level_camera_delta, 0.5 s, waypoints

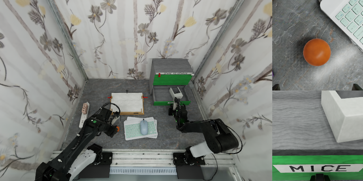R 313 791 478, -2 41 91, 100 -1 2, 9. L -158 776 278, 21 94 25, 79 -1 -61, 80. Camera 878, 1 78 63, 100 -2 0

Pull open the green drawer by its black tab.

R500500496499500501498 L500500500500500500501
